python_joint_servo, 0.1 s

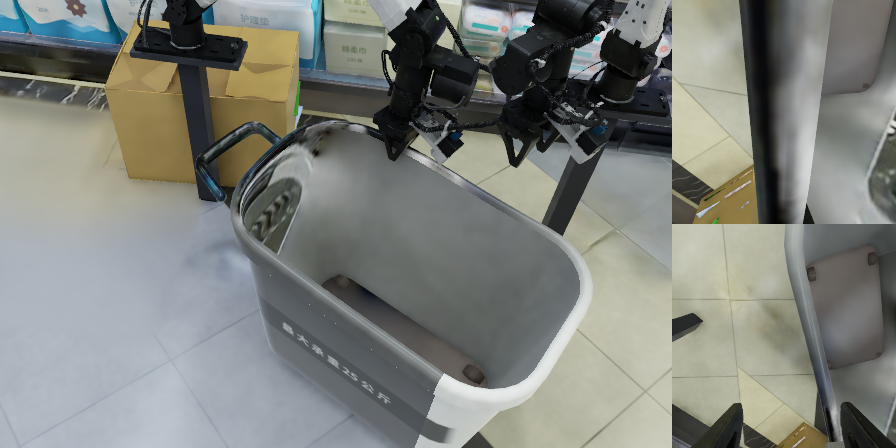R joints 138 93 59 -52 -8 -87, -233 -226 477, -15 -6 -99, -71 70 7, 62. L joints -108 139 102 -54 8 13, -160 -18 368, -14 7 -99, -85 50 15, 5. Camera -1044 0 1203, 64 6 -76, 14 -99 4
right.servo_j([2.416, 1.622, 1.036, -0.909, -0.143, -1.523])
right.gripper.move(0.062)
left.servo_j([-1.882, 2.432, 1.784, -0.946, 0.148, 0.221])
left.gripper.move(0.005)

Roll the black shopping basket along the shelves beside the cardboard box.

right.servo_j([2.434, 1.674, 1.059, -0.830, -0.047, -1.521])
left.servo_j([-1.850, 2.474, 1.875, -1.020, 0.089, 0.375])
left.gripper.move(0.000)
